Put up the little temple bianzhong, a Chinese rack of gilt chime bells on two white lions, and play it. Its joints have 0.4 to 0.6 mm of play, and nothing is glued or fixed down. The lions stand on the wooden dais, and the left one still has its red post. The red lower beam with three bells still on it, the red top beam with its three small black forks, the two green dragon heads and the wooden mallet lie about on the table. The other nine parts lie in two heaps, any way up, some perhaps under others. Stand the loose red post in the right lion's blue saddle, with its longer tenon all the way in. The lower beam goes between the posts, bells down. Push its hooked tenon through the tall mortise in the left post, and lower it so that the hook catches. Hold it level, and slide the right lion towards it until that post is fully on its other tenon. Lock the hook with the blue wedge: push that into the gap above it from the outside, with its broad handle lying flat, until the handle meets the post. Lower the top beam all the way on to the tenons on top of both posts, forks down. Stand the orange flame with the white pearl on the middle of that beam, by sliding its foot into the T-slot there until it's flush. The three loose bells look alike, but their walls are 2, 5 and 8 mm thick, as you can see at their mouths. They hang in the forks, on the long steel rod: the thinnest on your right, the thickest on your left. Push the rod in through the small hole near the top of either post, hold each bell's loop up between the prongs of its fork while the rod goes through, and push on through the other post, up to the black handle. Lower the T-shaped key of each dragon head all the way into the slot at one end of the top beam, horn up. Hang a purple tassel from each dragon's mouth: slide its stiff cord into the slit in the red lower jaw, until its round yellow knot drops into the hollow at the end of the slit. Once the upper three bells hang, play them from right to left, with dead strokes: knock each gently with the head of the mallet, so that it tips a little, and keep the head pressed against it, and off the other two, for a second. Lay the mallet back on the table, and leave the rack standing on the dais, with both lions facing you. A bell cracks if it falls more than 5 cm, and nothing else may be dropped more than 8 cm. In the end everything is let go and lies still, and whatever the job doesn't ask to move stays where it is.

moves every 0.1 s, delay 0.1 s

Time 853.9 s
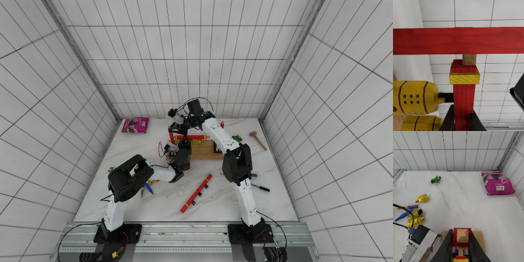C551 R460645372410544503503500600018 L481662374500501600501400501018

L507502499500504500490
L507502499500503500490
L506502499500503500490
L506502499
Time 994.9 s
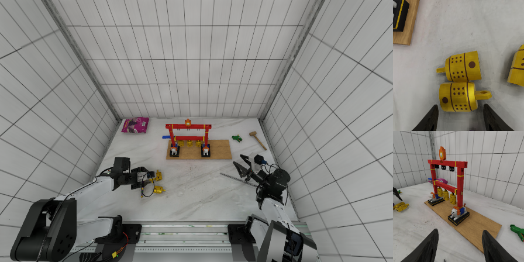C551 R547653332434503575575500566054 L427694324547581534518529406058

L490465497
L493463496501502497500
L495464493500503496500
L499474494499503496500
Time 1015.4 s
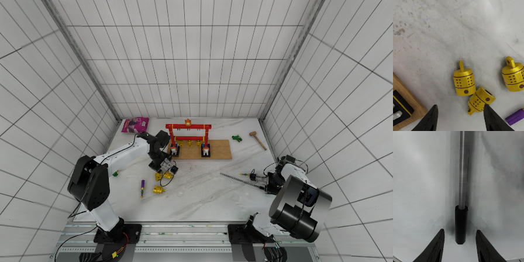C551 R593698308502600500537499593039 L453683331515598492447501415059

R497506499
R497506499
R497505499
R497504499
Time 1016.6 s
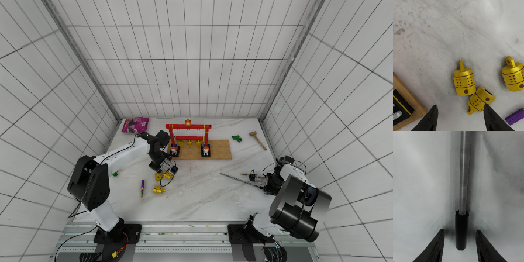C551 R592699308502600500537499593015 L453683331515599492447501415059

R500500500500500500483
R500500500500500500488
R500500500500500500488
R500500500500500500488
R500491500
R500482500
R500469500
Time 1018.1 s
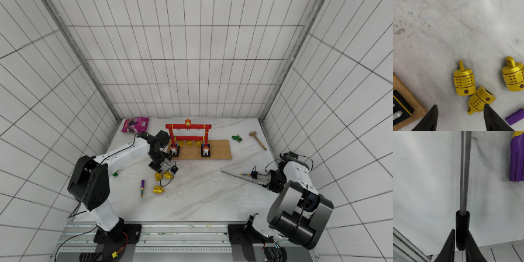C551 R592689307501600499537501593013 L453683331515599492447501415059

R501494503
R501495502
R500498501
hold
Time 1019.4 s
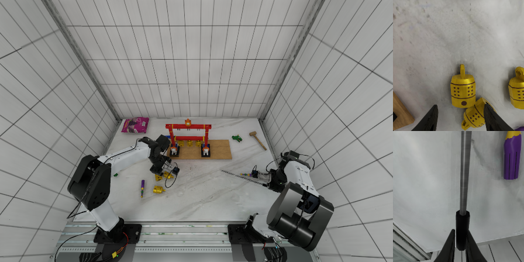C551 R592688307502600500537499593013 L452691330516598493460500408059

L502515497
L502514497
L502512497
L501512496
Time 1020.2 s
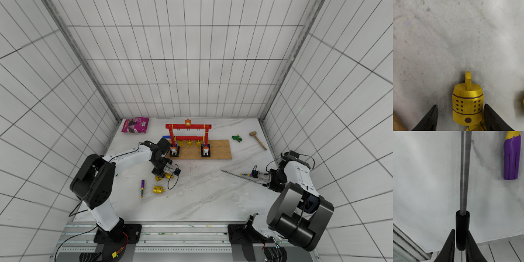C551 R592688307502600500537499593013 L453697331517598496462502407059

L500507495
L499505494
L499505493
L499505493
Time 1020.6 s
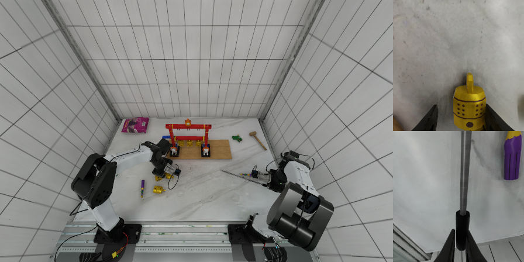C551 R592688307502600500537499593013 L453698331517598496462503407059

L499505493
L499504494
L499502496
L499501498
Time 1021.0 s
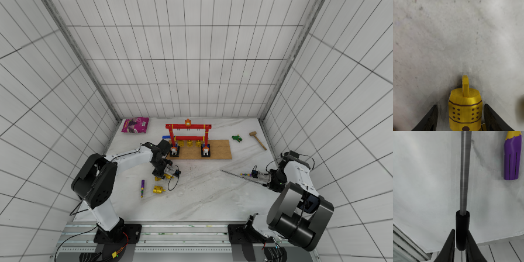C551 R592688307502600500537499593013 L453699330517598495462502408059

hold
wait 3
L500501499499500500464
L500500499499500500464
L500500500500500500480
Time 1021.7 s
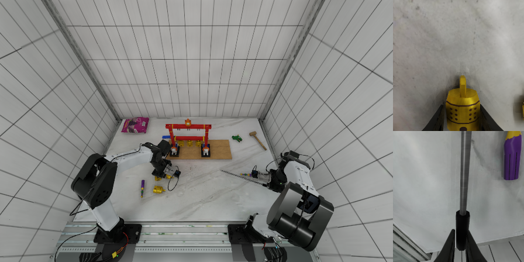C551 R592688307502600500537499593013 L453699329517598494462501408036

L500500501500500500488
L500500501500500500488
L500500501500500500488
L500491500
L500482500
L500469500
L501456501
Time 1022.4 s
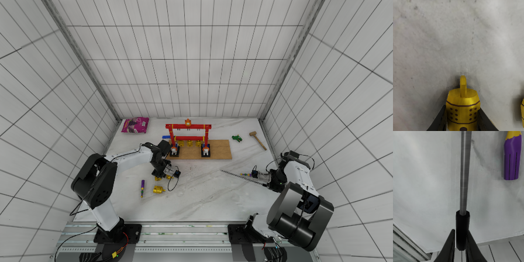C551 R592688307502600500537499593013 L453698328515598492462498408036

L502460503
L501468502
L499480499
L499486499
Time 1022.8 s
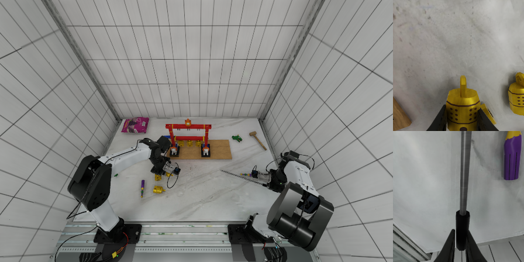C551 R592688307502600500537499593013 L453691329516598492462499408036

L501486502
L502486503503500499490
L502486504503500498490
L502489504503500498490
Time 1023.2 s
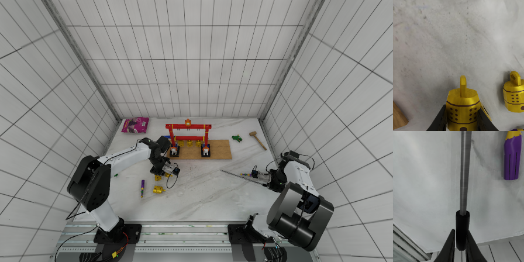C551 R592688307502600500537499593013 L453689329516598493462499408036

L501494502
hold
hold
hold
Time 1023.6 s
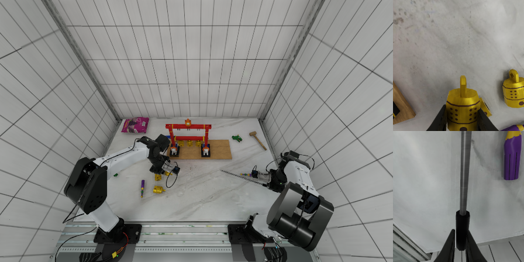C551 R592688308502600500537499593013 L453687329517598495462501407036

hold
R504502515508500498490 L506508511508497500490
R508504530516501495490 L511515521515495501490
R508503529515501495490 L510515520515495501490
R510500538519500494490 L513514524518493500490
R511498546522500493490 L514513531522491499490
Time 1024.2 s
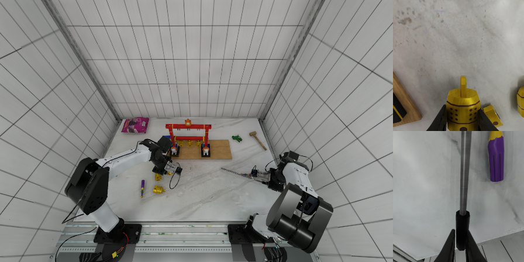C551 R594689313506599511537488592013 L456691333516599505464510407036

R512495552526500492490 L517511534526489497490
R512491556529500492490 L520507537529488495490
R512485557531499492490 L521500538530486492490
R512479559532499492490 L522493539531485490490
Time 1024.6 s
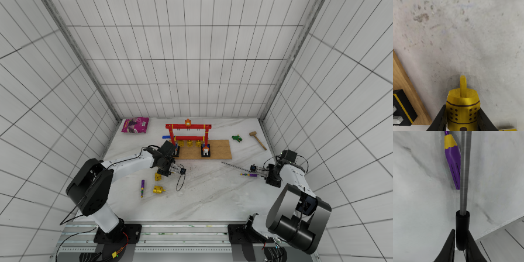C551 R596690324511594532535467588013 L460696338516595526472529409036

R510474559533498492490 L523487538530484488490
R508469558534497492490 L523483536530484486490
R506464555534496492490 L524478535530484484490
R504459554535496492490 L523475533529484482490
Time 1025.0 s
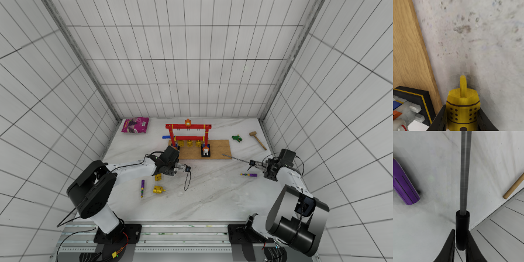C551 R597686338516581557529441575013 L467695346520584551487554417036

R502453551535495491490 L525470533528484480490
R500449549536495492490 L525467532528483479490
R498444545536494492490 L526466530527483478490
R496440542537494492490 L524468527525484477490
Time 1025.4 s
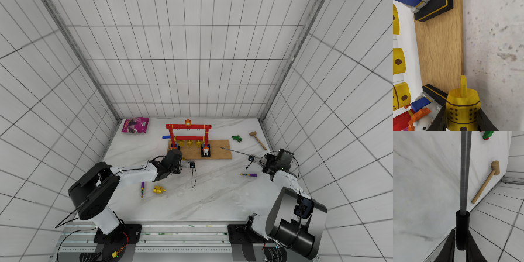C551 R596679347517565574522424561013 L474688352525568569504570429036

R493437537537493491490 L523471524522484476490
R490433533537492491490 L521472522521484476490
R488430527537492491490 L522470520520484474490
R486427523538492491490 L522468519520484473490
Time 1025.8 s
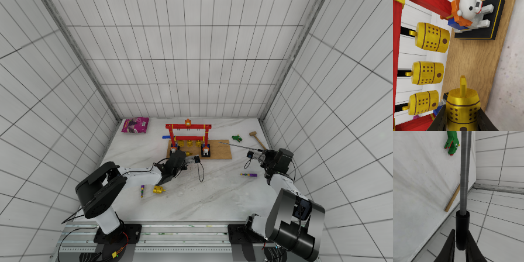C551 R592667355513540591513409538013 L483681357528549583527579445036

R483425520538491491490 L523465518520485471490
R480424517537490491490 L524461518520485470490
R484431522533492492490 L525458517520485468490
R487440526528494493490 L524458515519486467490
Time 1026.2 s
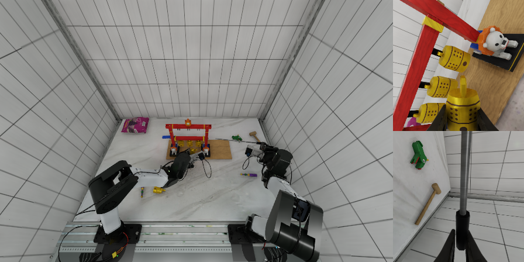C551 R587654360506515599504401515013 L491675360528531591549577459036

R493456532521497495490 L522462512517486466490
R498465537515499497490 L520466509516487466490
R503466528514501497490 L518470507515487465490
R505467517513502498490 L517473504514488465490
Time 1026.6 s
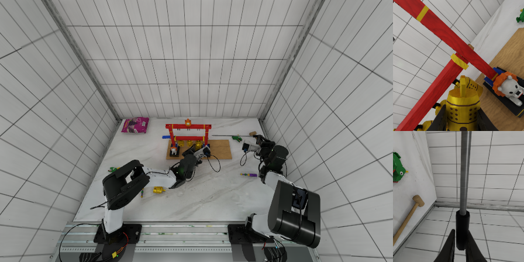C551 R584651368501510600502401510013 L499669362525515596568568471036

R506471508512503498490 L514476501513488465490
R506474507510503499490 L512478499512489465490
R506475506510503499490 L509482496511490464490
R506476506510503499490 L507485494510490464490
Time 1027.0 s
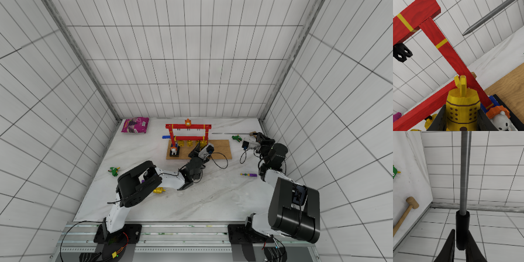C551 R584649369502507600502400507013 L507664362519498598587546484036

R504477506509502499490 L501490495508492472490
R503482504507501499490 L499493494507493473490
R501487502505501499490 L497495493506494475490
R500493501503500499490 L498497493506494475490
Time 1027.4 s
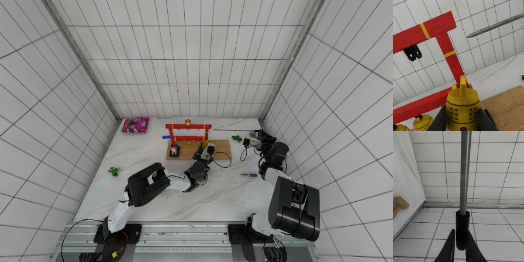C551 R585644370504501600501400501013 L509662361514491599595530489036

L499500491505495477490
L499502491505495477490
L498504491504495478490
L497505492504496480490
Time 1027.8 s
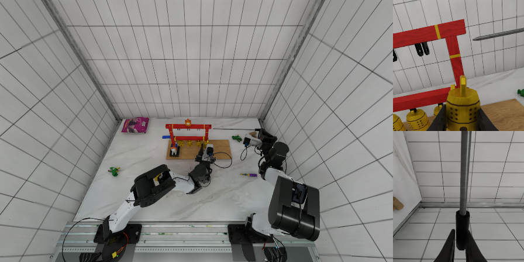C551 R585643370504499600501400499013 L511661359508485599599514494036

L495505493503497485490
L494504495502497489490
L494504497502498492490
L495505498501498493490
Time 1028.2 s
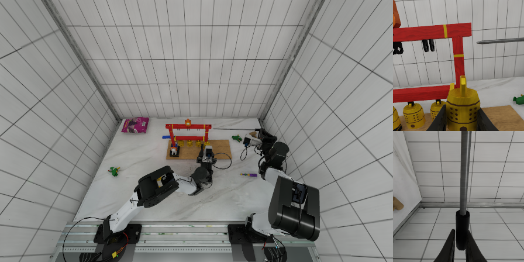C551 R585643370504499600501400499013 L511661358505483598600505495036

L496506497501498494490
L496507497501498495490
L497506498501499497490
L498504498
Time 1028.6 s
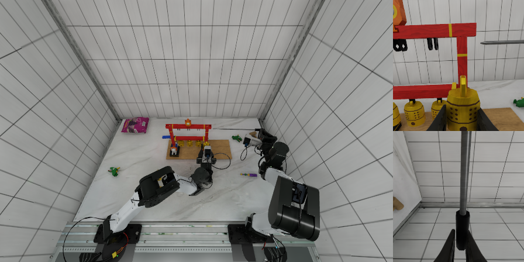C551 R585643370504499600501400499013 L510663358504482598600502497036

hold
hold
hold
hold
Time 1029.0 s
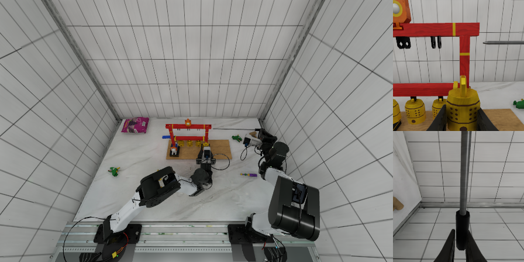C551 R585643370504499600501400499013 L509662357503481598600499497036

L501502500
L501502500
L501502500
L501502500
L501502500
L501502500
R498500499 L493496505
R495499498 L485490509
R493499498500501500490 L480484512
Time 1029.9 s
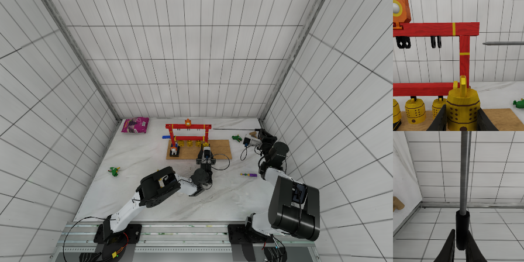C551 R585644370504500600501400500013 L509664357504483598600502497036

R491498497 L478471513
R495497496 L477458515502500495490
R498497495 L480456513503501494490
R500496494 L486465509503501495490
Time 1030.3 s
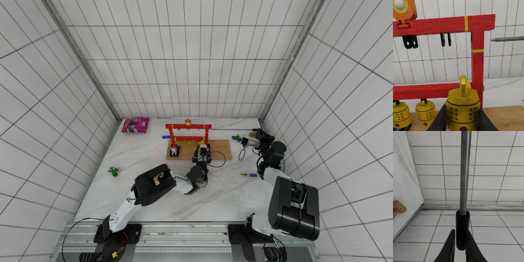C551 R583644371503501600501400501013 L502659361502484599600503498036

R500495494 L490475510502502497490
R500495494 L493481511
R499496494 L493481512
R499498495 L493478510502501497490
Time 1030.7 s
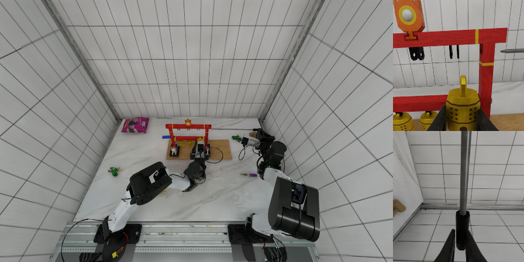C551 R583643370504500600501400500013 L501659364503485599600504497036

R499501497 L494476509503501496490
R500502499 L496475510503501495490
L496475511503501495490
L497474512503501495490
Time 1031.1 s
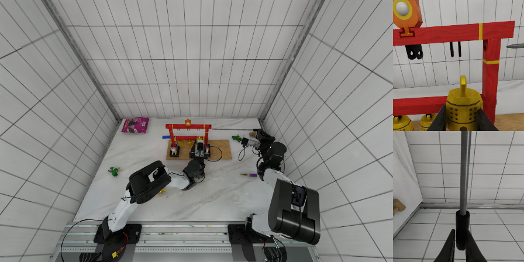C551 R583643370505500600501400500013 L500660366504486599600505497036

L497474509504501495490
L498474507504501495490
L498475505504500495490
L497476504503500495490
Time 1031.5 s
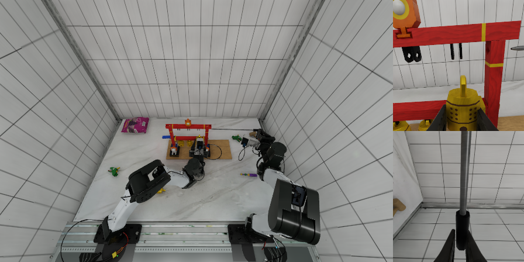C551 R583643369505500600501400500013 L500659367504485599600505496036

L497476504503500495490
L497478504503500495490
L497478503503500495490
L497480502503500496490
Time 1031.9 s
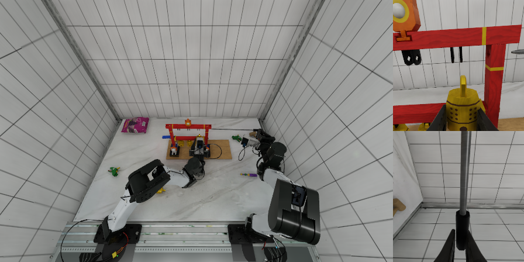C551 R583643369505500600501400500013 L500657368504484599600503497036

L498487501502500497490
L500496500
L501502500
L500503500
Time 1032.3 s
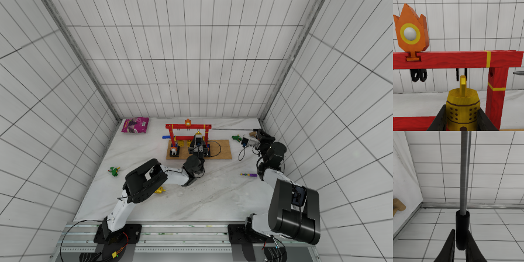C551 R583643369505500600501400500013 L500652368503482598600500497036

L500503500
L500503500
L500503500
L500503500
L500503500
L500503500
L500503500
L500503500
R499499500 L500503500
R497499500 L500503500
R496499500500500499490 L500503500
R495499500 L501503500
R497499499 L500503500
R498500499 L500503500
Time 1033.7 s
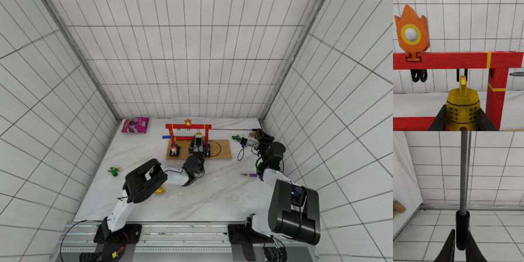C551 R581643370503500600500400500013 L500652368503482598600500497036

R498500499 L500503500
R498500500 L500503500
L500503500
L500503500
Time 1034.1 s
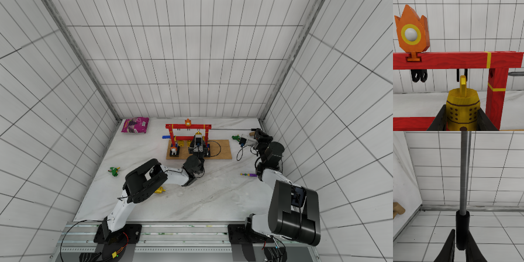C551 R580643370503499600500400499013 L500652368503482598600500497036

R501501499 L500503500
R500501499 L500503500
R498502499 L500502500
R497502500
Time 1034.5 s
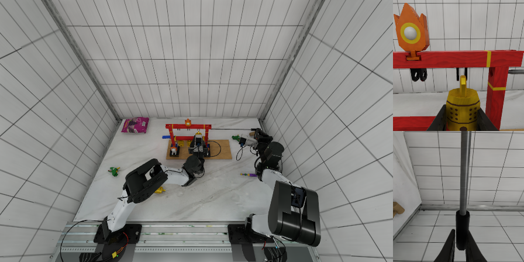C551 R579642370504499600500400499013 L500653368503482598600500497036

R498503500
R498503500
R498503500
R497503500
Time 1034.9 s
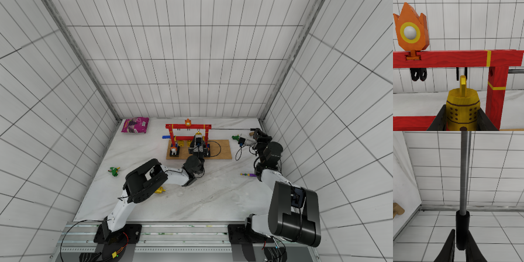C551 R578642370504499600500400499013 L500653368503482598600500497036

R497502500
R498502500
R498502500
R498503500
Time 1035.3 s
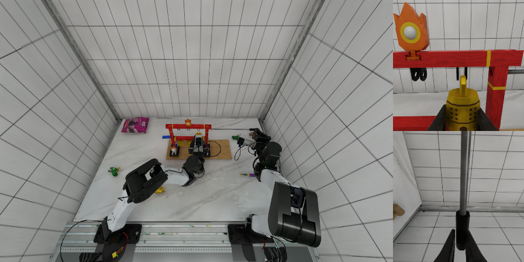C551 R578642370504499600499400499013 L500653368503482598600500497036

R497503500
R498502500
R499502499
R500502499
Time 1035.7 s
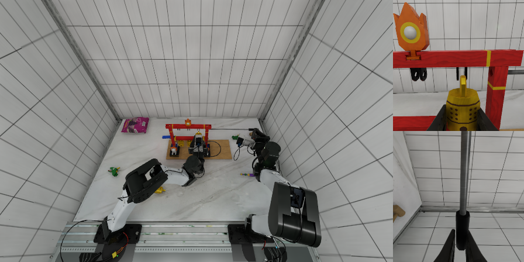C551 R577642370504499600499400499013 L500653368503482598600500497036

R500503500
R500503500
R501503500
R501503500
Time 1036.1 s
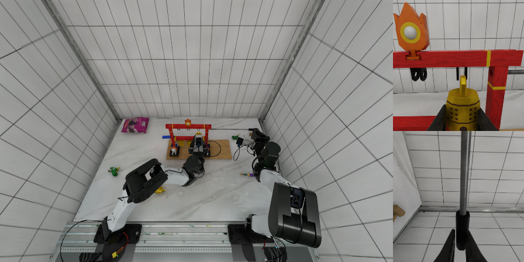C551 R577642370504499600499400499013 L500653368503482598600500497036

R500503500
R501502500
R501502500
R500502500
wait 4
L500501501
L500500502
L500500503
L500500504
L500500504
L500500503
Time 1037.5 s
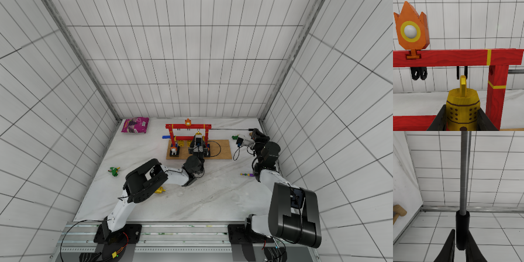C551 R577643370504500600500400500013 L499653368503482598600501497036

L501499503
L502498504
L502498504
L501497504
L501496504
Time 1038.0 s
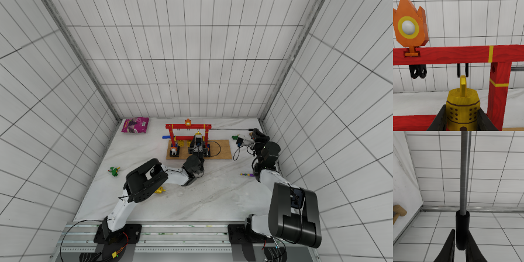C551 R577643370505500600500400500013 L499654369503483598600502497036

L502495504
L502495504
L502495504
L502495504
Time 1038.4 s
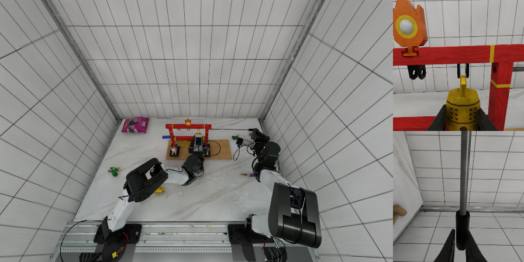C551 R577643370505500600500400500013 L499654370503483598600502497036

L502495504
L502495505
L502495506
L502495506
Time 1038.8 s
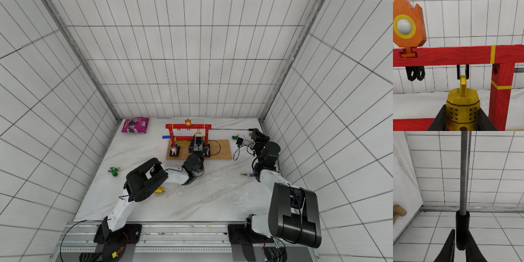C551 R577643370505500600500400500013 L499654371503483598600502497036

L502495506
L502495506
L502495506
L501495506
